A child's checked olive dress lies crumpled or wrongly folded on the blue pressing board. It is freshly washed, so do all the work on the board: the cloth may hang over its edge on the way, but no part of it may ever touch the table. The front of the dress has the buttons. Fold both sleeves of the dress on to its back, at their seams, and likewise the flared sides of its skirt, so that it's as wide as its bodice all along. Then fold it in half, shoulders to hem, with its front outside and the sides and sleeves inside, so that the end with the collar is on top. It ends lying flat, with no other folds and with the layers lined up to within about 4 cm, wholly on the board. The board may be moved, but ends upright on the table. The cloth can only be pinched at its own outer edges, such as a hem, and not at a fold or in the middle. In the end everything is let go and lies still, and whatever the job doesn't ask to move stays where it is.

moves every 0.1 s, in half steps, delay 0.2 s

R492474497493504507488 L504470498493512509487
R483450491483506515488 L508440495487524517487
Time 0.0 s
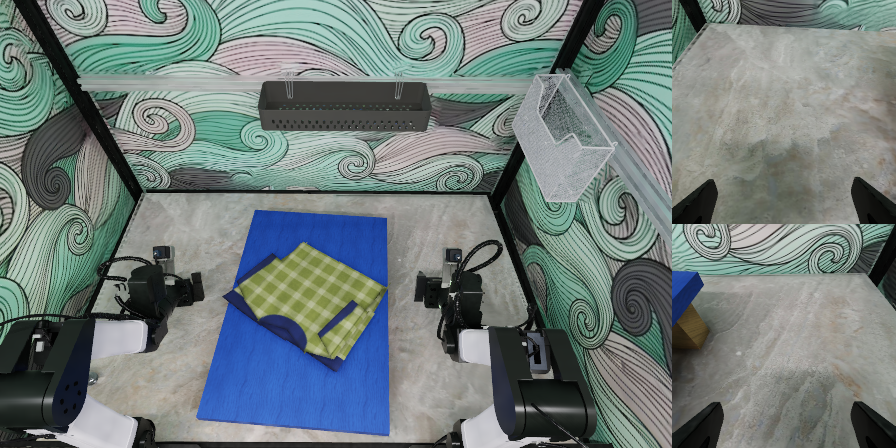C550 R567701377504544590600499496093 L407706379493553585600499509093

R477420490480510522481 L514406497484534523481
R473408490478512524487 L514390499484540527487
R474430478468512527481 L515410487474544530481
R475456468458514527487 L516432475466546531487
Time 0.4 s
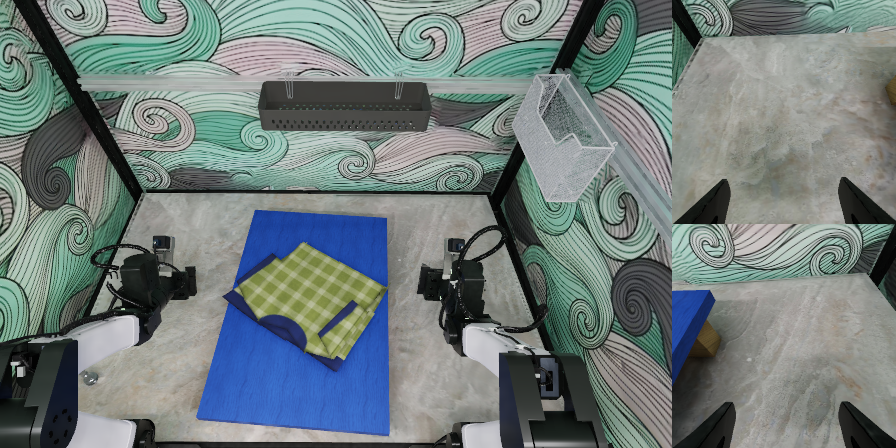C550 R564691378503547588600505494072 L408696380497554584600506500072

R477460464456514528481 L518440468462546531481
R475450462458514525487 L518432468464546531487
R471450458462514523483 L519436466468548531483
R464454457464516521489 L521446464470548528489
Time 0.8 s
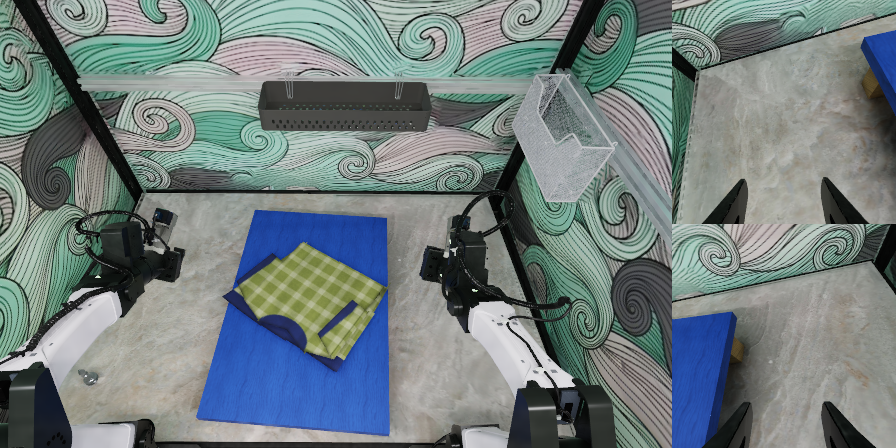C550 R560679377500559581598517488047 L410680381504563578596519479048

R456476451465518517494 L525476462470550527494
R454490450467520513500 L529498462470552523500
R450508450467524509500 L533510461472554520500
R452514452468526505500 L535508465475556518500
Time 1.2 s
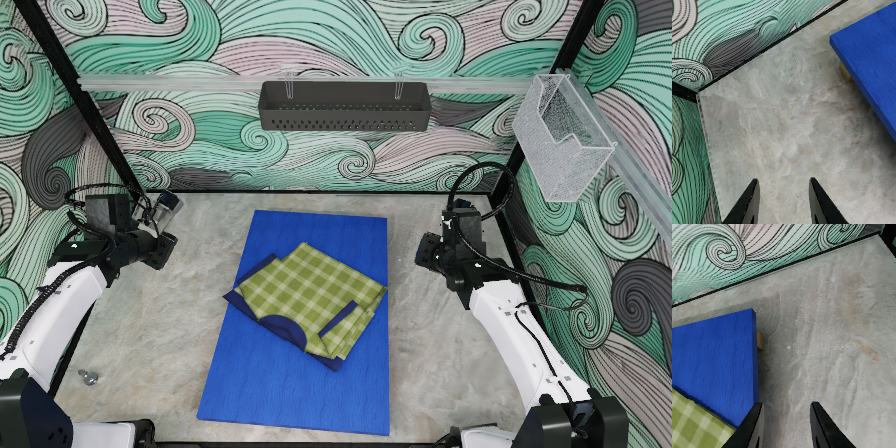C550 R553670373497569573595525480034 L412668379511571570586529457035

R452510454472528502500 L537504467479558516500
R456504455474530502500 L540500471483558515500
R456500457476530502500 L542500471483558513500
R456498457478530500500 L542500469483558513500
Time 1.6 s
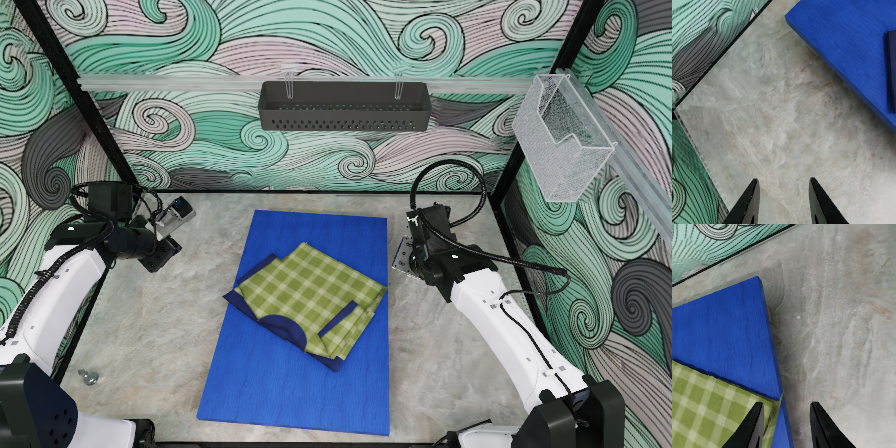C550 R542671367499579562592524470034 L416670376519580557570530435035

R456500455478530500500 L546500468485560513500
R458502455478530498500 L545500466485560511500
R458504455482532495500 L543498466485560509500
R458506455483530493500 L543498466485560507500
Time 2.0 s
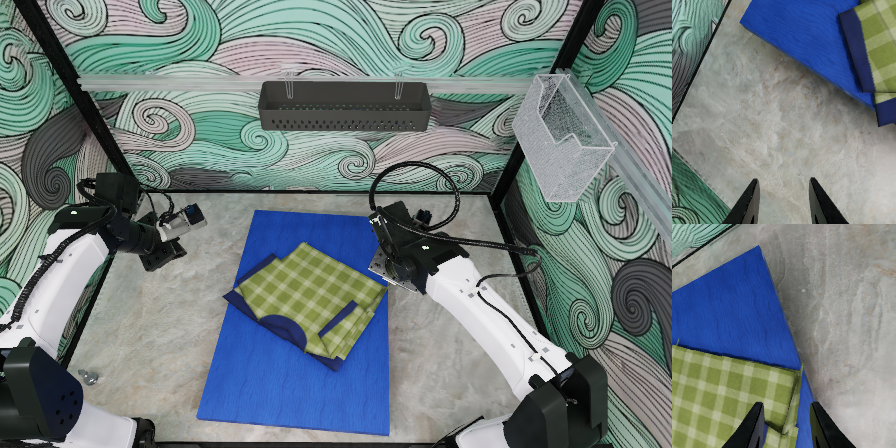C550 R531671361503585553588522459034 L420670373525585546548530418035

R458510455489530489500 L543498464486560503500
R460512457493530485500 L545498462488560499500
R461514459497530482500 L545498462488562497500
R463512461499530482500 L547496462490562495500
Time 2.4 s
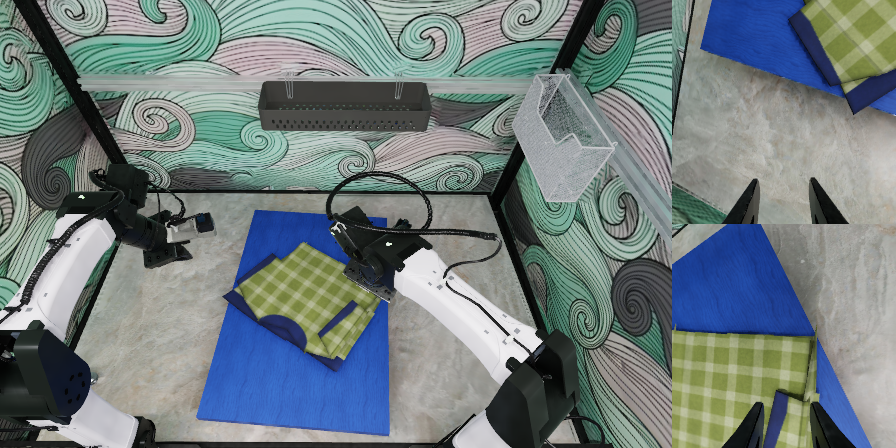C550 R521673355508589545584518449034 L424670371530589533523527407035

R467510465501528482500 L547496464489560493500
R475506470501526482500 L543496462489554491500
R486502473503524482500 L537494465489546491500
R503498482503518484500 L530494470491532493500
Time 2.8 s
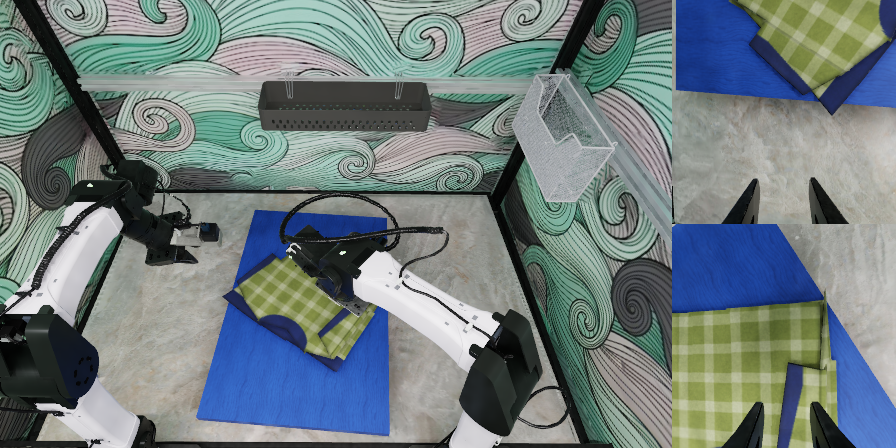C550 R510677350517589542579513440034 L429670369537590521497524403035

R507496483503514484500 L528492472491528493500
R505494486501512486500 L526492474491526493500
R499496486501510486500 L524492476491524491500
R499498486501508486500 L522494476491522491500
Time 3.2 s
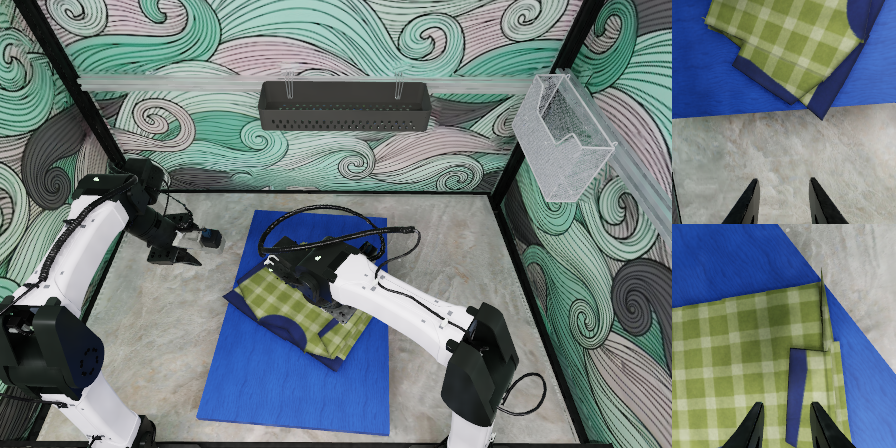C550 R506678347523589540575511434034 L432670368540591514483523404035

R503498486501508484500 L522494476491520493500
R505496486501506484500 L524492478491518493500
R503496486501506484500 L524494478491518493500
R509496487501504484500 L520494478491516493500
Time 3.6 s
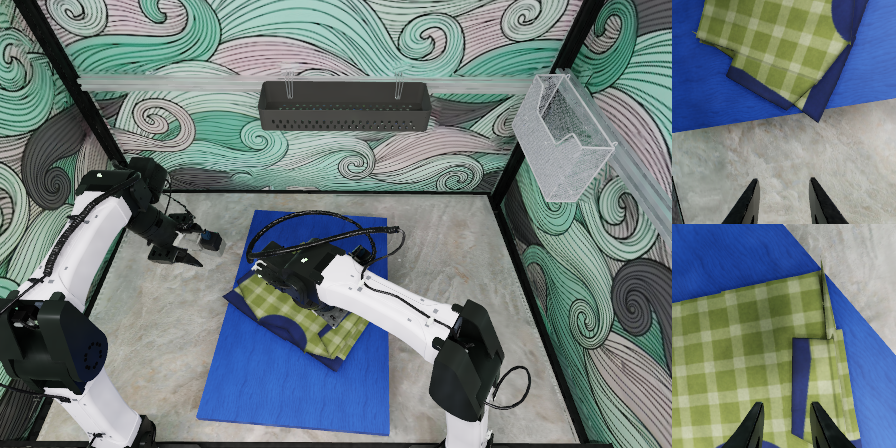C550 R503679346525589539572510432034 L433670367541591510475522406035

R513494491501504486500 L516494479491512493500
R518494495501502486500 L516494481491508491500
R518492497501502488500 L516494481491506491500
R516492497503500488500 L515494483491506493500
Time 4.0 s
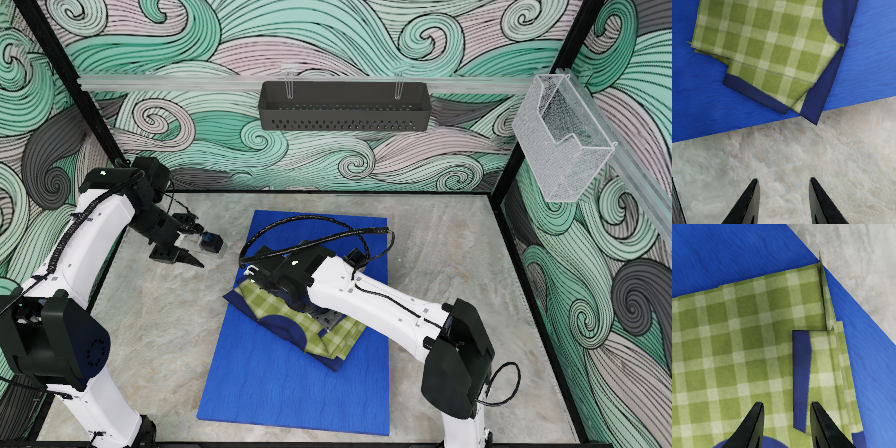C550 R502679345527588538571508430034 L434670367542591508470522407035

R516492497503500488500 L515494483491506493500
R514494497501500488500 L513494485493504493500
R510496497499500492500 L509496489496502494500
R506498498 L504498494
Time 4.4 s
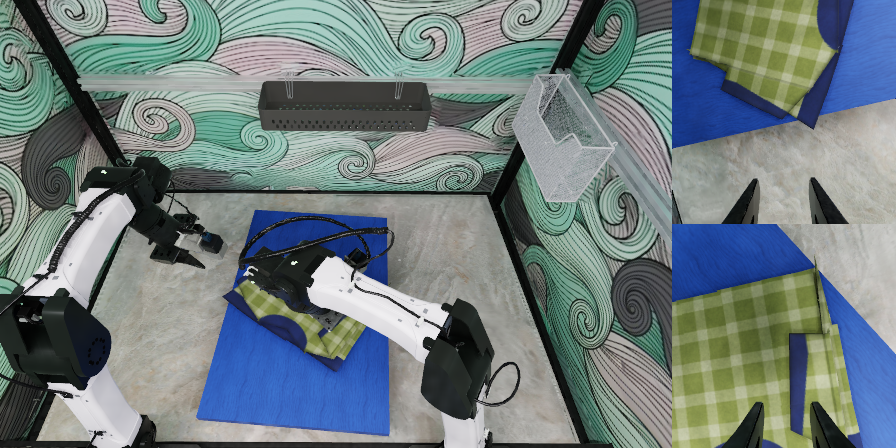C550 R503678345529587539571507430034 L435669366543590505469521407035

R504500498
hold
hold
hold
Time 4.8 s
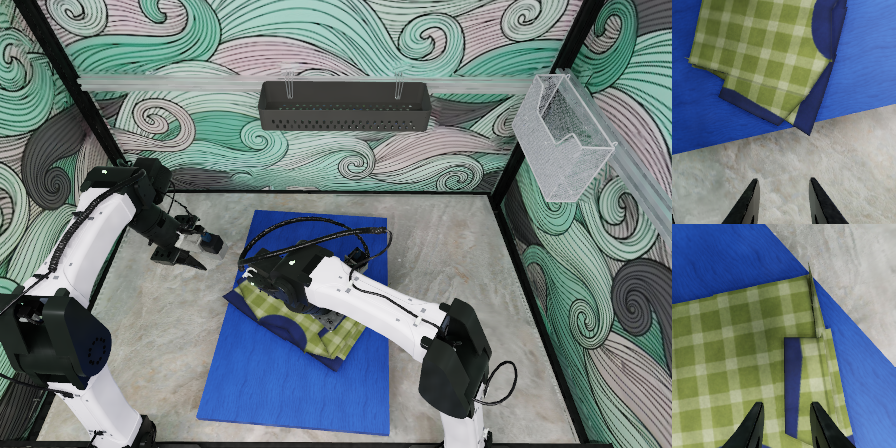C550 R504678344532587538571505430034 L436669364545589503469520407035

hold
R496528500498500498500
R494556500494500495500
R494578498491500493500
R492586499489500493500
R492574501494500496500
R490562501
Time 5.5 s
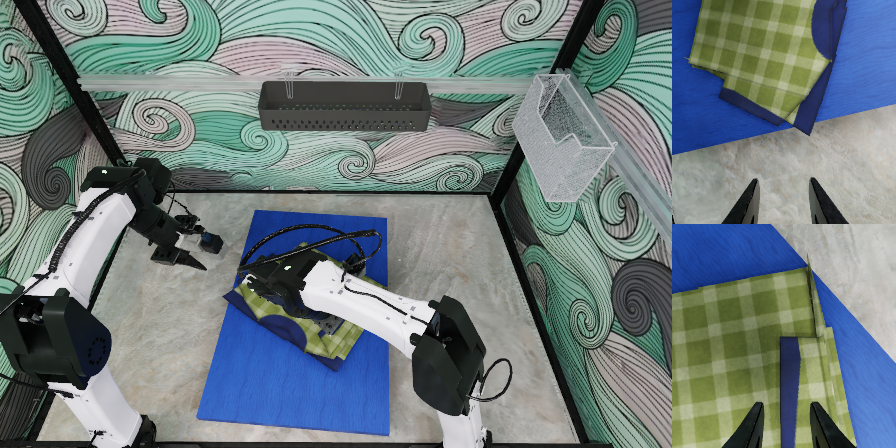C550 R504685344536586536571499430034 L436669364546589503469520407035

R490540501
R492526499
R492516499498500504466
R496514498496500502466
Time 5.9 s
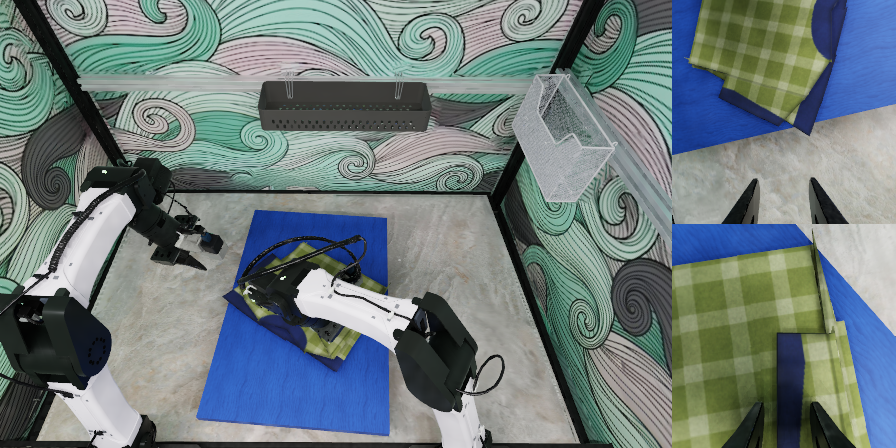C550 R504693344538586535571497430034 L436669364546589503469520407035

R498514496496500502487
R498512496496500502489
R498512496496500502489
R500510496496500500489
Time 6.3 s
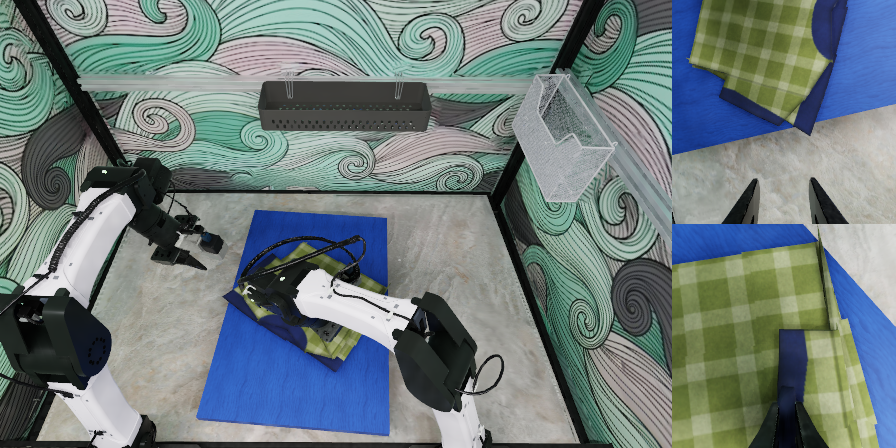C550 R503693344537586535571498430011 L436669364546589503469520407035

R502484494494500498490
R505458492490500495490
R505434492496500500490
R507416493504500506490
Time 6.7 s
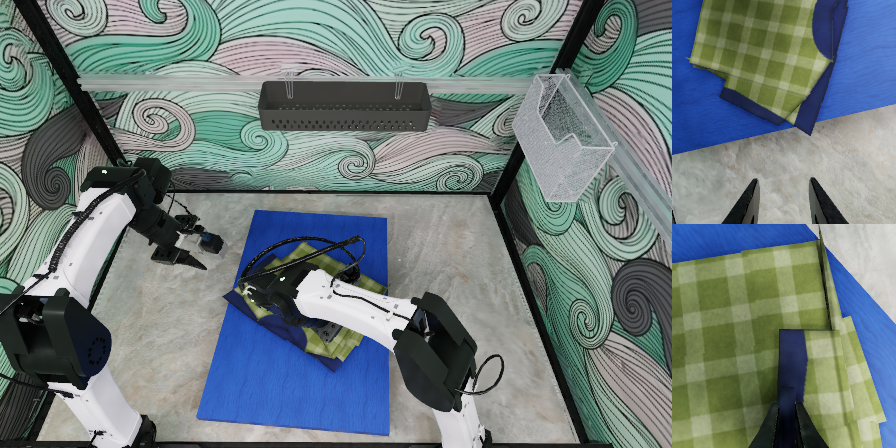C550 R503693344537586535571497430011 L436669365546589504469520407035

R515408491511500511490
R517394489517500517490
R513380491522500524490
R511376491526500526490
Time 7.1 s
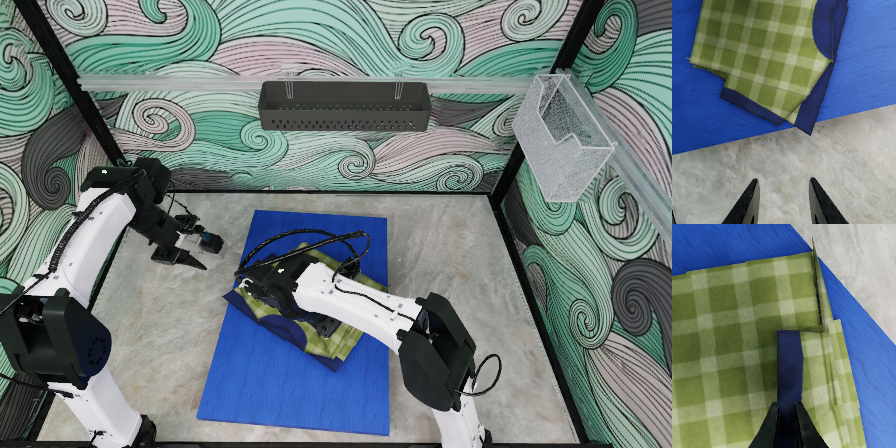C550 R503686344536587534571498430011 L436669365546589504469520407035

R512406495522500518490
R510438499515500511490
R510460503512502503490
R508466505510502503490
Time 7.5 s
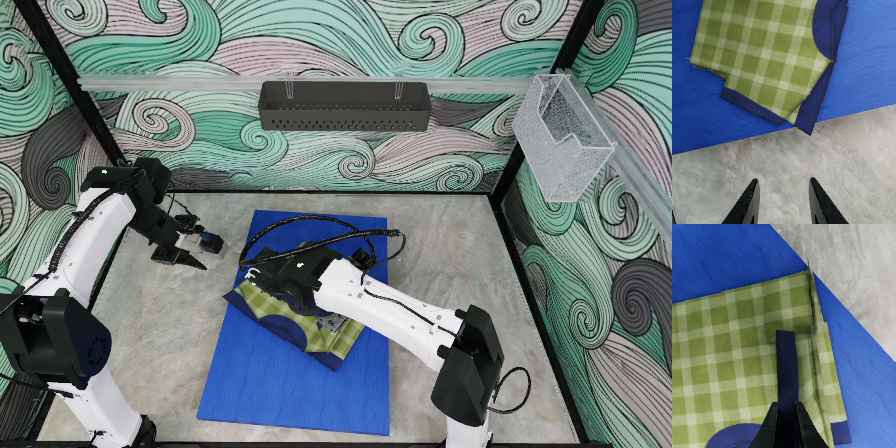C550 R503674342526588541571511431011 L436669365546589504469520407035

R508466505510502503490
R508466505510502503490
R508468505510500503490
R506474504508500503490
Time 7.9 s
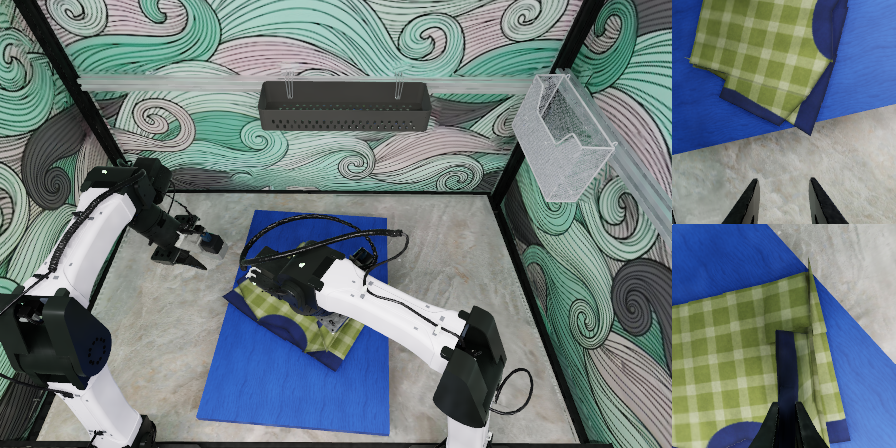C550 R504673342526587541571512431011 L436669364546589504469520407035

R504482502
R502492500
hold
hold
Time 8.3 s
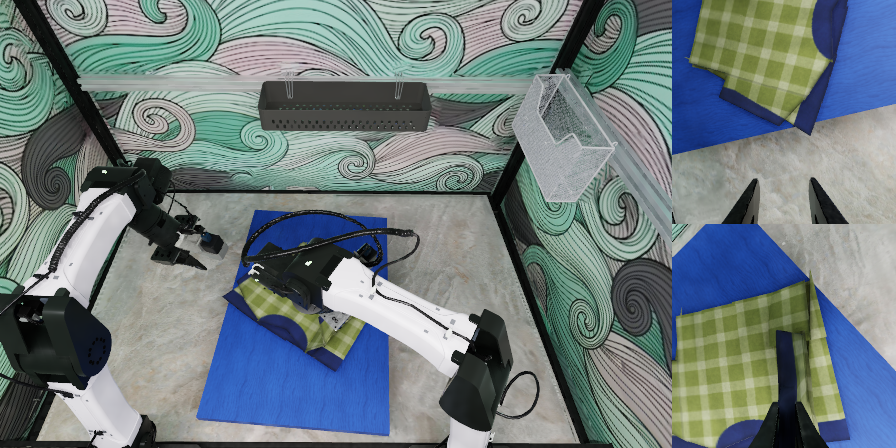C550 R504669343525586545571516431011 L436669364545589504469520407035

R498504500
R498504500
R498504500
hold
R498504500
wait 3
R507524491498500498490
R515544485496500496490
R522558478500500502490
R518554478509500511490
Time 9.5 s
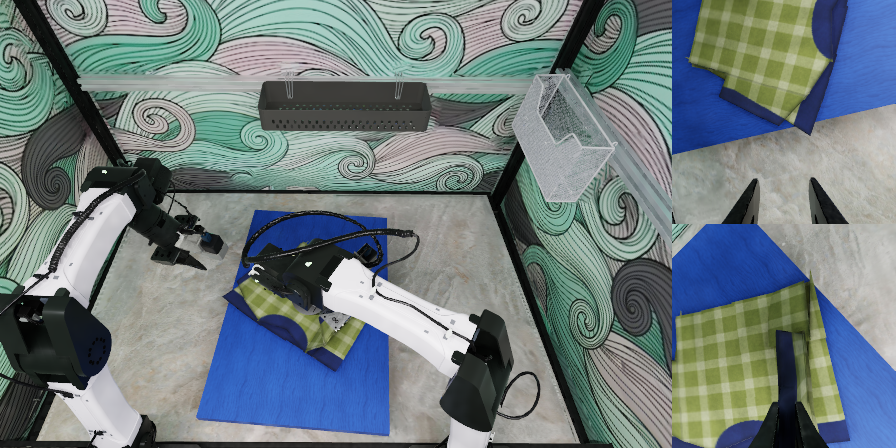C550 R505671342526586544571514431011 L436669364545589504469520407035

R513540483520500524490
R505528490529502532490
R500520498533502537490
R496516502537502541490
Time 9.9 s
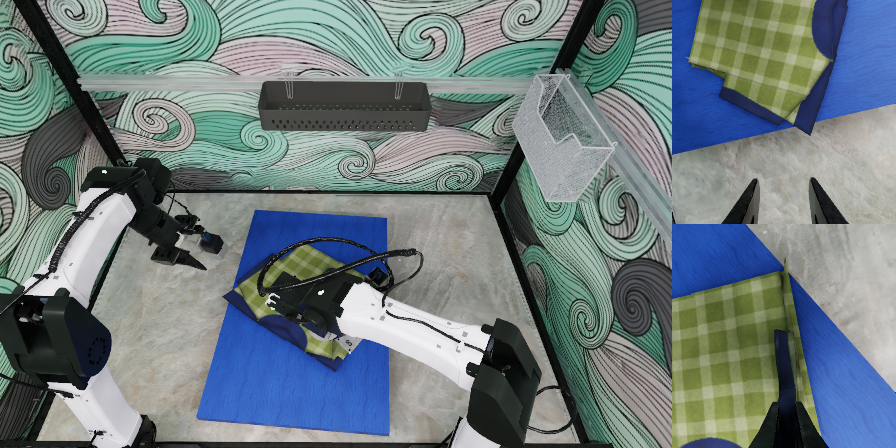C550 R511681336525586546572516432011 L436669364545589504469520407035

R494512504540502543490
R492512503540502543490
R492512503537504541490
R494514500535504541490
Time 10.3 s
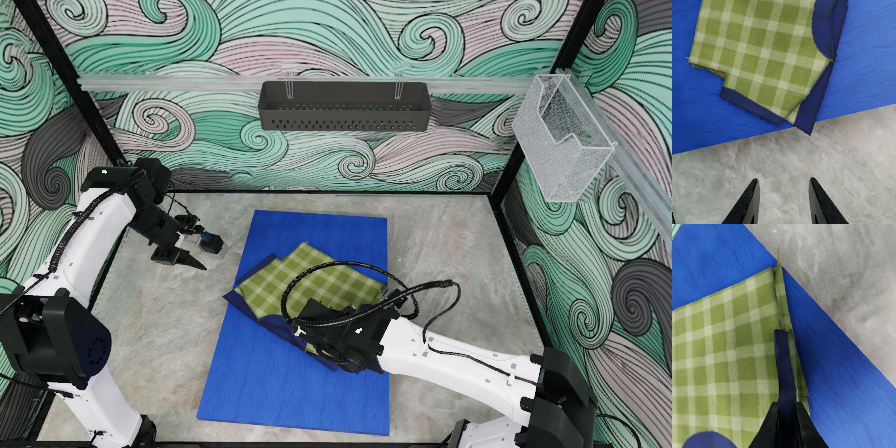C550 R514684334510580560567539437011 L436669364545589504469520407035

R498514498533502539490
R500516496531500540490
R496512498520500528523
R488502505514500519523
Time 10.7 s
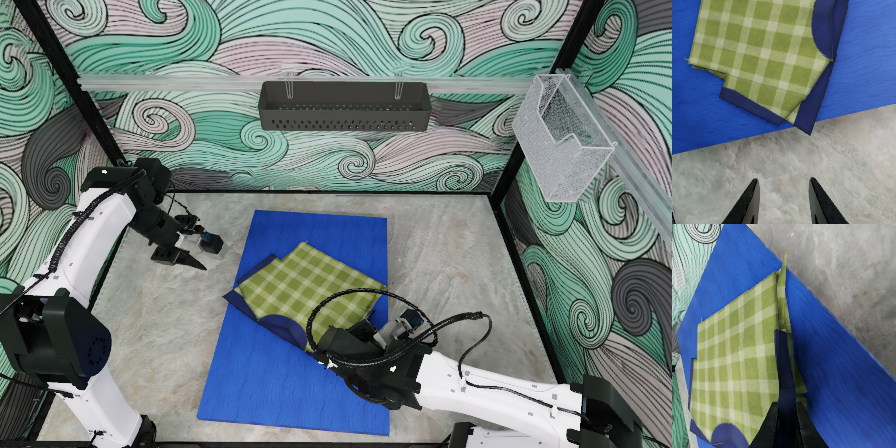C550 R516687332496567574557562446011 L436669364545589504469520407035

R481492510509502513518
R487494507507502509500
R492498505502502506500
R494502504
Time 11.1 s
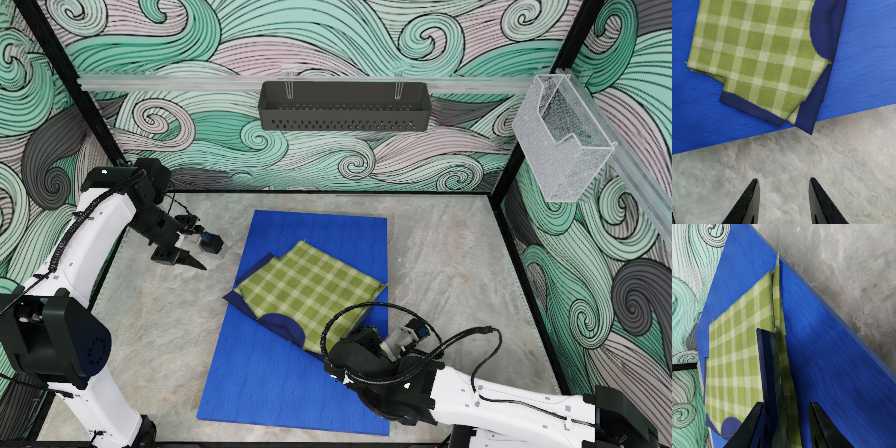C550 R516688332491562578552570451032 L436669364545589504469520407035

R498474502496500496500
R502444498489500489500
R504430498487500487500
R507428493482494481500 L502502500
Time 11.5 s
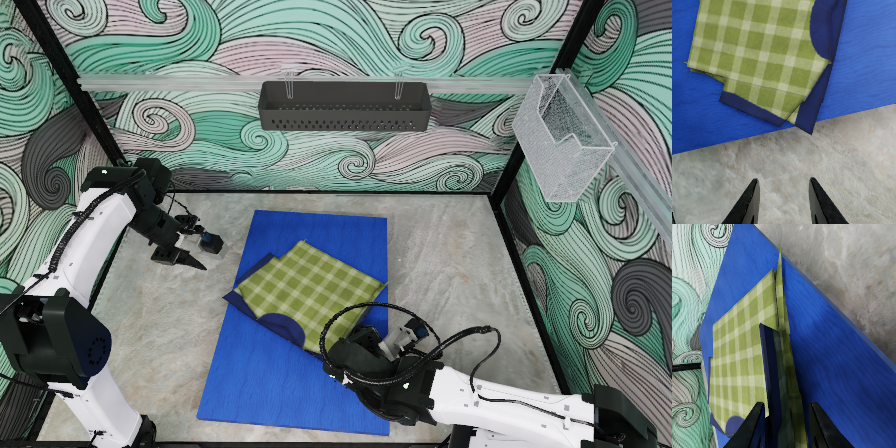C550 R515686332491562578551570451032 L436669364545589504469520407035

R517450485475488470500 L504502500500502500500
R518474480473476462500 L506504500498504502500
R514488479475468460500 L508506499
R512508479477460458500 L510508499498508502500
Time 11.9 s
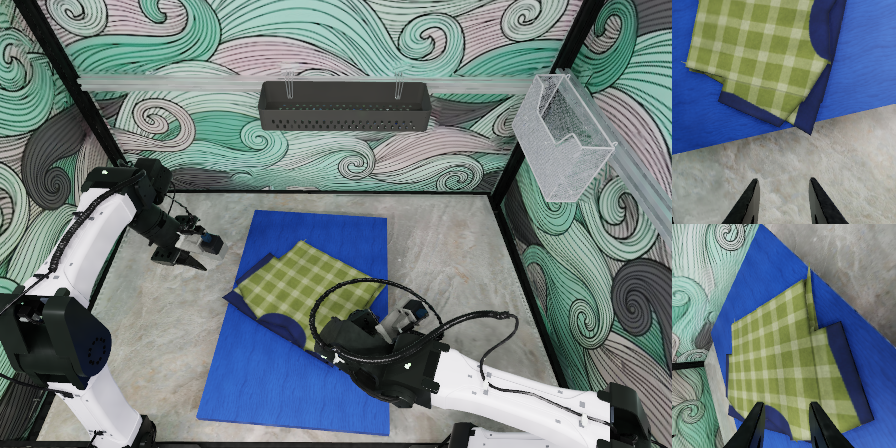C550 R513672333492565576555566449032 L436669364545589503469519407035

R504514480477454460500 L510510499498508502500
R499512482477450462500 L510512499498508502500
R495510482479448464500 L512516499498510502500
R493508483479448466500 L512518501496510502500
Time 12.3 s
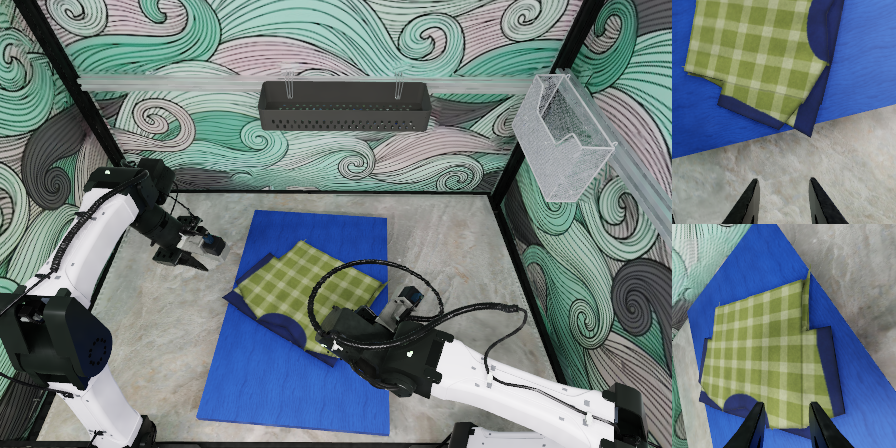C550 R515672331493572569573550454033 L437669364545589503467519408035

R491508483479446466500 L512520501496510502500
R491506483481446467500 L512522501496510502500
R491504483484444471500 L512524503494510502500
R491504483484444475500 L512528503494510502500
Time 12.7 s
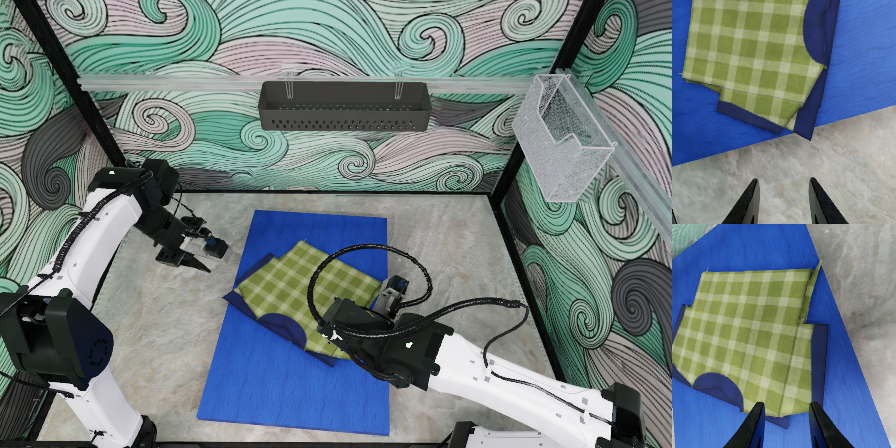C550 R514673330491579561589534469033 L438670363544590502463520409035

R491502485486442477500 L512530503492510503500
R489498485486440479500 L512528503494510502500
R487498483488438481500 L512528503494510502500
R485496483489438483500 L512528503494510502500
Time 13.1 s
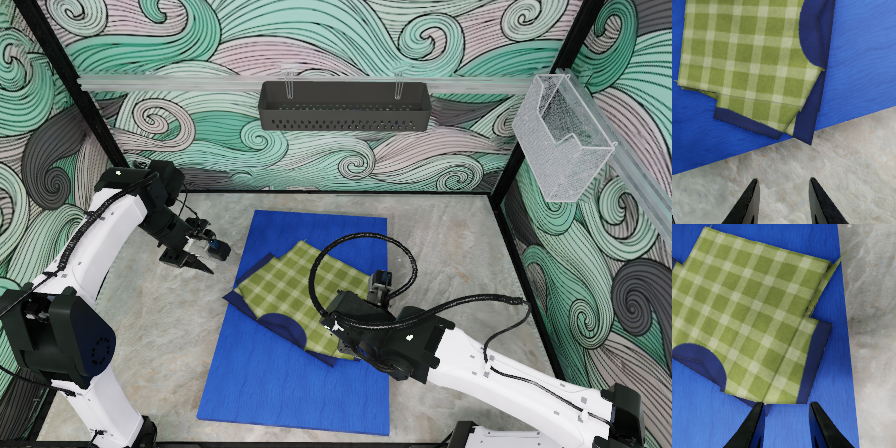C550 R514675329488583554598520490033 L440671363544590499460519411035

R484498481489438485500 L512528503494510502500
R484496481489438487500 L512530503492510503500
R484496481489438487500 L512530503492510503500
R482494481489438487500 L512530501494510502500
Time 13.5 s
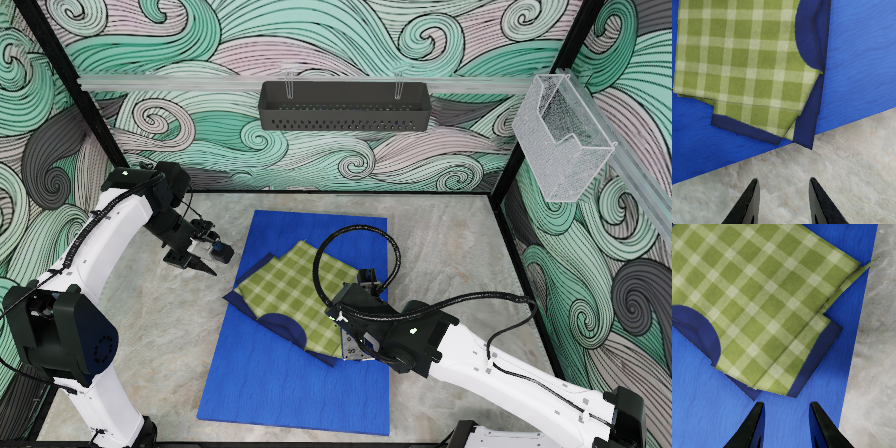C550 R513676327484587547598510516033 L441672363543590497456519412035

R483494483489438487500 L512528501494510502500
R482496481489436489500 L512526501494510502500
R484498481489436489500 L512526501494510502500
R484500479491436493500 L512528503494510502500
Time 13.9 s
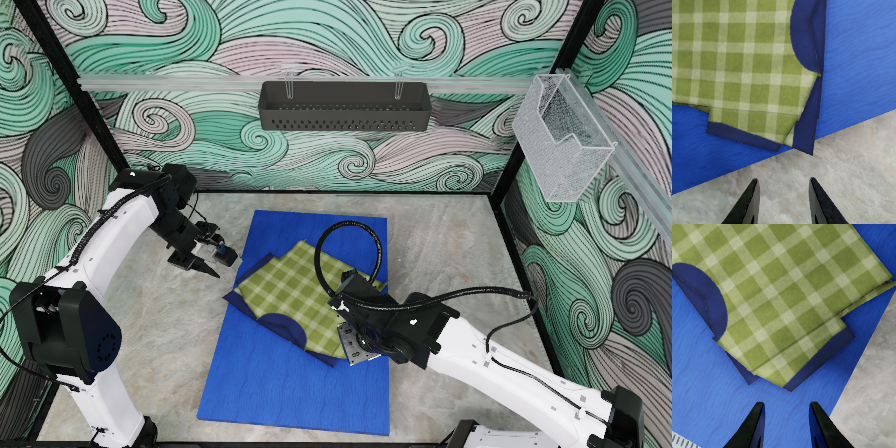C550 R512676326480590539591503541033 L443674362543590495453517413035

R484498479494436496500 L512528503494510502500
R484500479496436500500 L512528503494510502500
R482500479498434502500 L512528503494510502500
R482504479498434504500 L512528501494510504500
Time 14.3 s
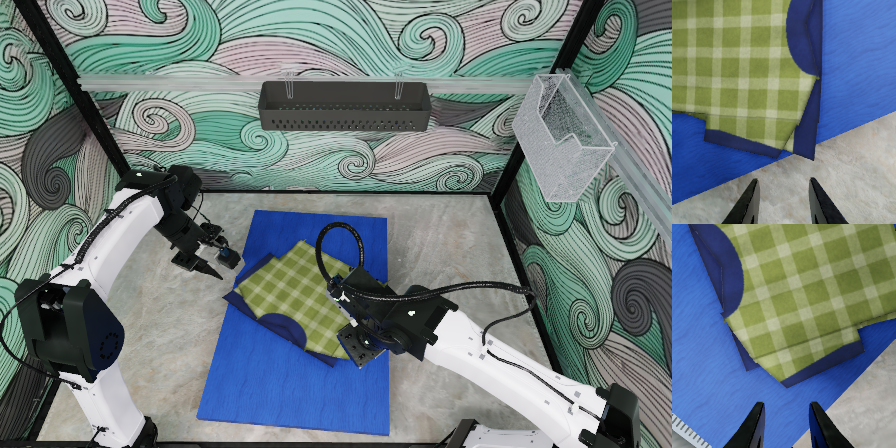C550 R511677325476592531577498564033 L444675362542590493450517415035

R482508479498434506500 L514528501494510504500
R482508479498434506500 L514528501494512502500
R478506480499434508500 L512528503494510502500
R476504480499434510500 L510530503494510502500
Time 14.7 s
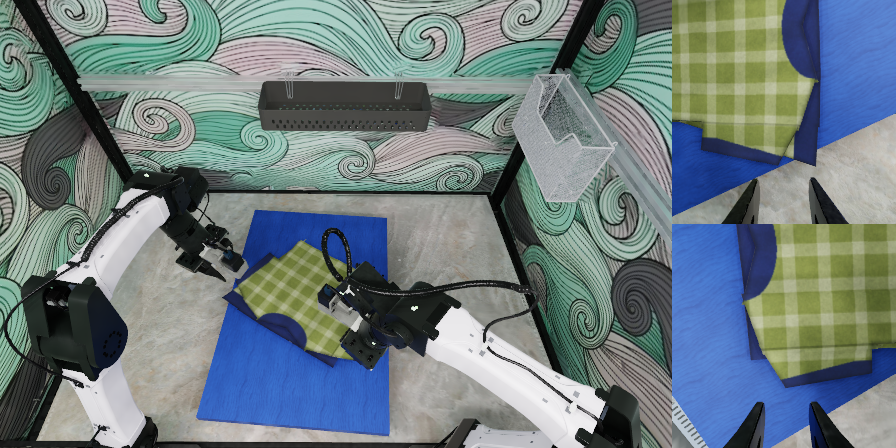C550 R510679324471593524556497582033 L446677362541591491446516417035

R478508478499434508500 L512528503494510502500
R480506480497450508500 L510524501494508502500
R482502481495466508500 L508522501494506502500
R487498485493478509500 L504518504494504502500
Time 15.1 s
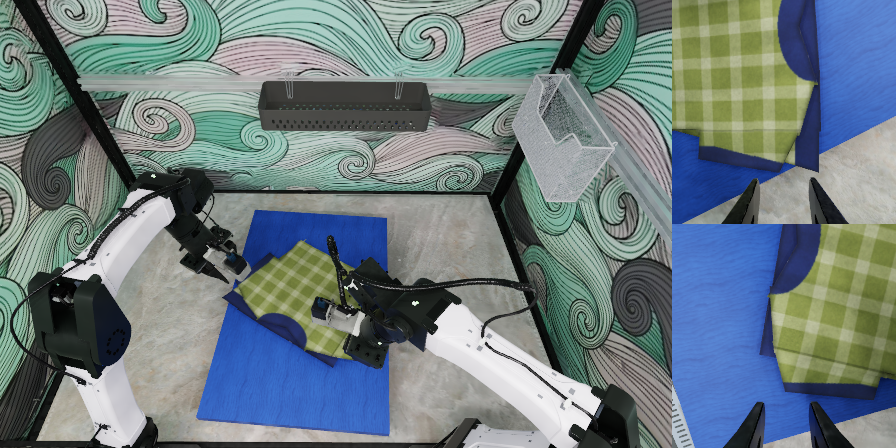C550 R509680323465592516532495595033 L447678362540591489443515419035

R489498489493486509500 L502518504494504502500
R489498489493490509500 L504518504494504502500
R489496489493492509500 L504516504496504502500
R491498489493494507500 L502510502
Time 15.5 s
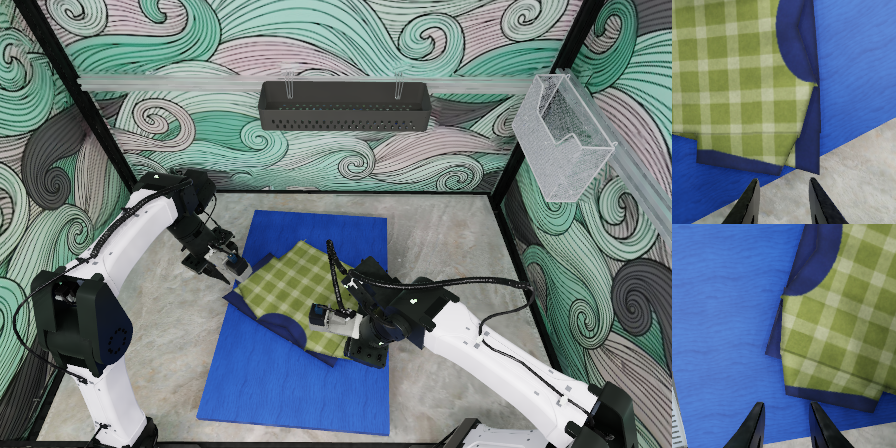C550 R508680323464592513523495597033 L448679362540591487443514419035

R493498493494498504500
R496498494
hold
hold
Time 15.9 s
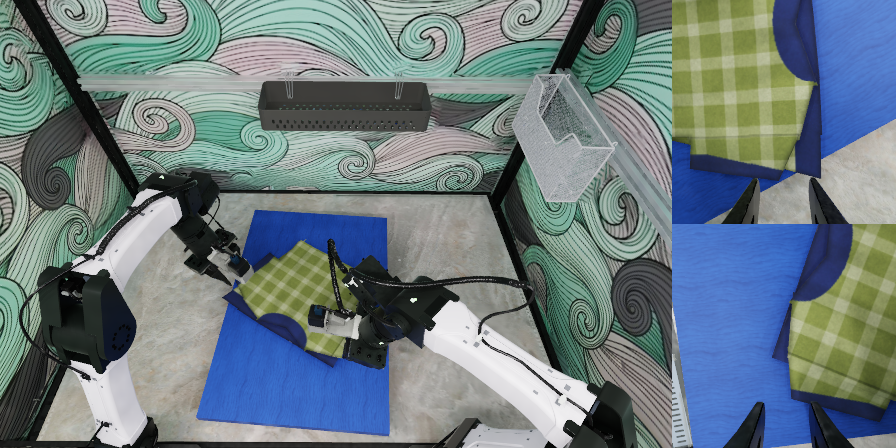C550 R507680321461591510520498598033 L448681362539591486441513420035

hold
hold
R509506511500492500500 L500506506
R516512521500484500500 L501510514
R514536519500484500500 L501532512492502503500
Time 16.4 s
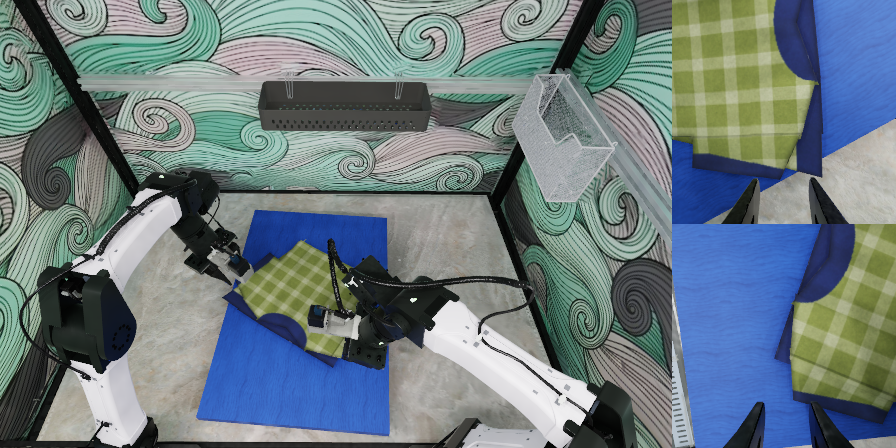C550 R507680321460591509520499598033 L448681362539591486441513420035

R507548507500486500500 L500548506486502505500
R500548496502488500500 L498546500487500507500
R494542500502492502500 L498542498488500505500
R490534505504494504500 L500534496492500505500
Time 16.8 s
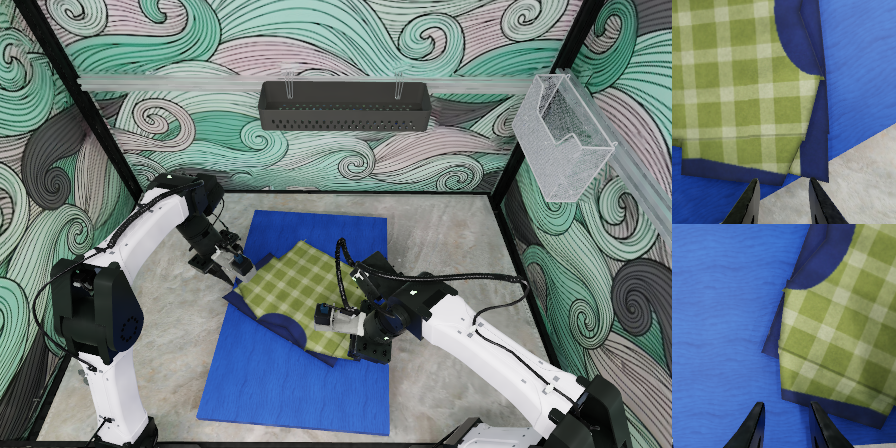C550 R510685324461592506516501599033 L448686364537591481440508420035

R493532507504496504500 L500534496492500505500
R494528504 L500536496492500505500
R494518504 L500528498494498502500
R494516504 L500526498
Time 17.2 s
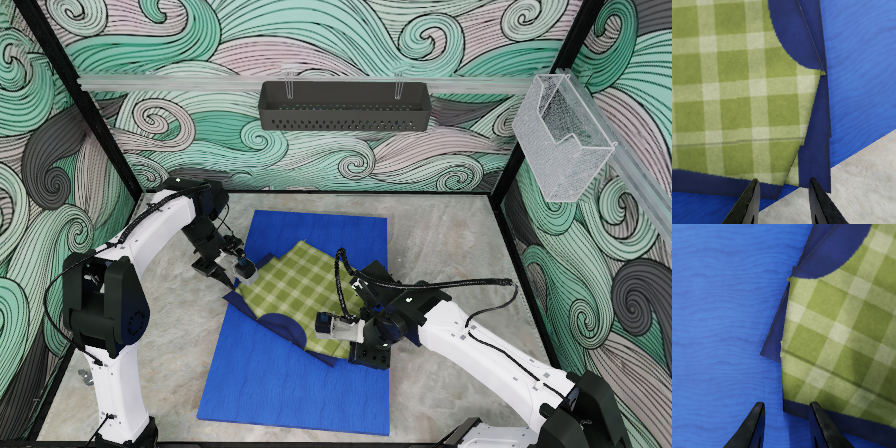C550 R510691323461592505515501599033 L448690364535591477440503420035

R494518502 L500524498496498502500
R496522500 L500526498
R498524500 L500528498
R498518500 L500526496
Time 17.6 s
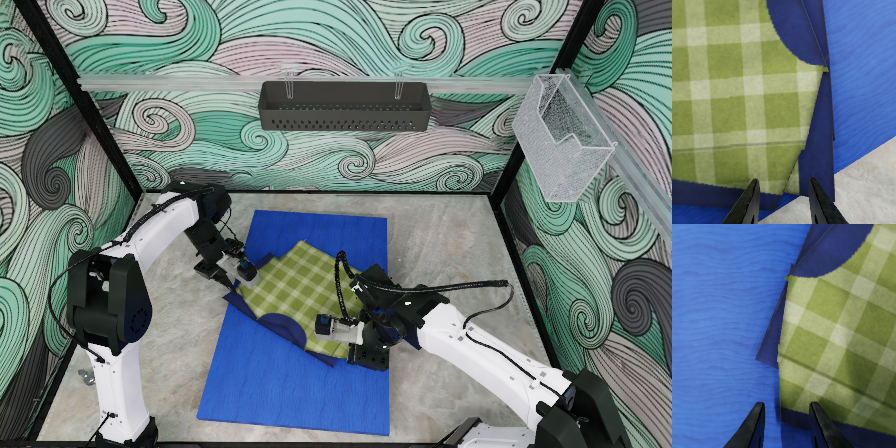C550 R510693324460591506515500599033 L448693364534591476440502420035

R496512502 L500520496
R498510500 L500516498
R500510498500498498467 L500514498496498500465
R502510496500498498467 L500514498496498500465
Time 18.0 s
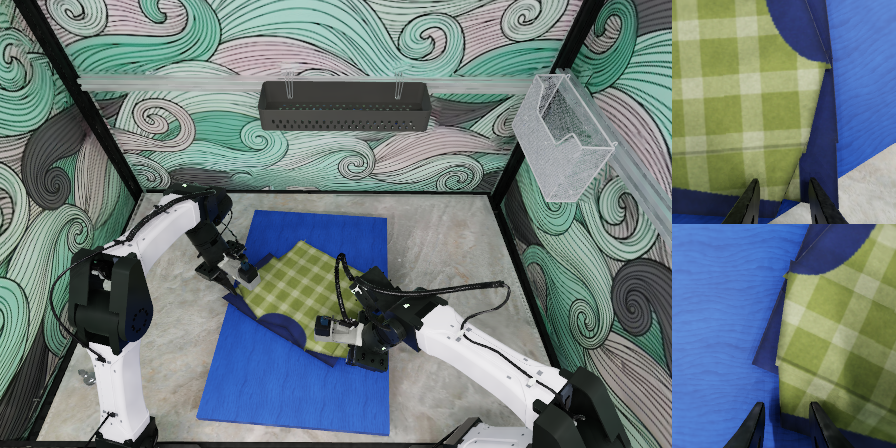C550 R509695324459591507515499599033 L448695363534591475440501420035

R504512494498498496487 L496516494494498502485
R504510496500498498489 L496514494496498504490
R504508496500498498489 L496514494496498504490
R504508494498498496489 L496514494496498504490
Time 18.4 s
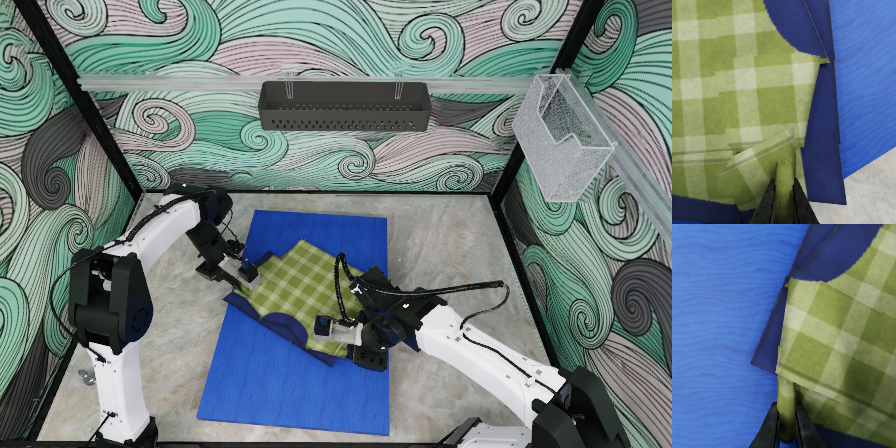C550 R509695325459591507514499599011 L449695364535590476440502420011

R507508491 L496512494
R507508491 L496512494
R507508491 L496512494
R505508494 L496512494
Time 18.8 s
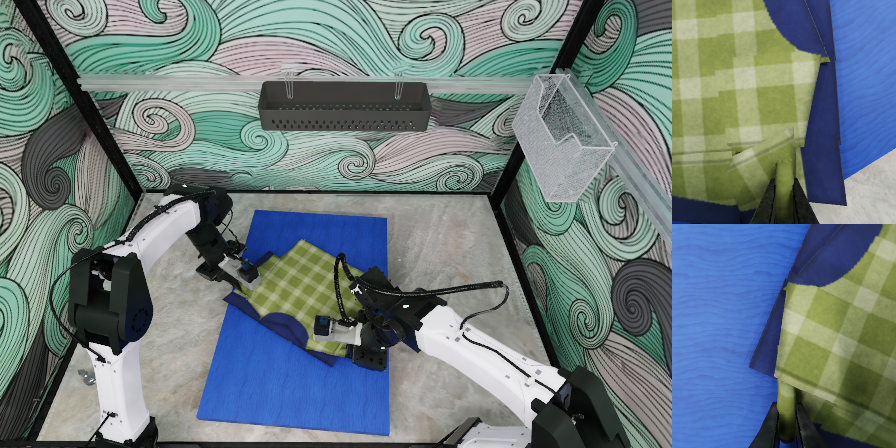C550 R508695325458590508513498599011 L449695364535590476440502420011

R505506494 L496512494
R506506496 L496512494
R506506496 L496512494
R506506496 L496512494
R506506498 L496512494
R504506496 L496512494
R504506498 L496512494
R504506498 L496512494
R506506498 L496512494
R506506498 L496512494
R506506498 L496512494
R511490507507500507490 L495496492493490491490
R515474517517500517490 L495480490490482477490
R520458524526500526490 L499464486485474465490
R517444535533500531490 L503450484484470457490
R506428546537496537490 L507434487488470455490
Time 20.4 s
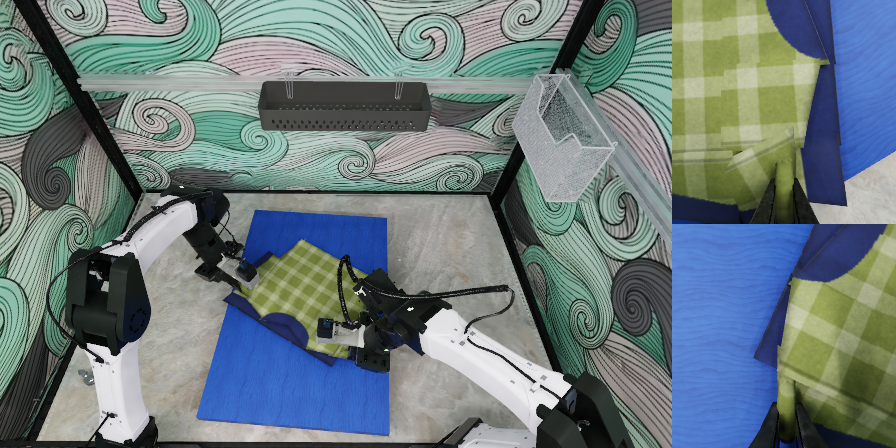C550 R510695324456590509513496599011 L449695363541588475443503418011

R494412555542494543490 L507420491492468454490
R492392569542490543490 L514400495499468458490
R494380575539488541490 L518380499503468460490
R497364585533484537490 L522364500507468463490
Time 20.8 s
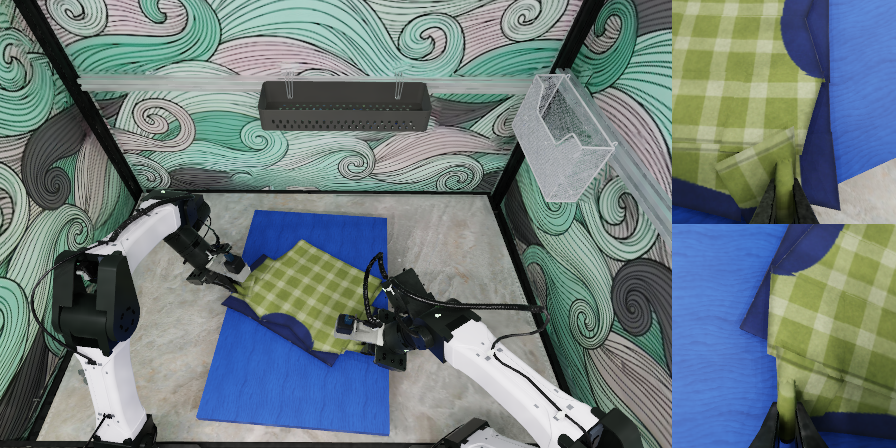C550 R516692327448584517515490598011 L447692361558578475456504410011

R499350590531480536490 L522358500507466467490
R503350588527478532490 L520356500508466471490
R506356578524478528490 L520354504508466471490
R506358570528478526490 L519350514516470473490
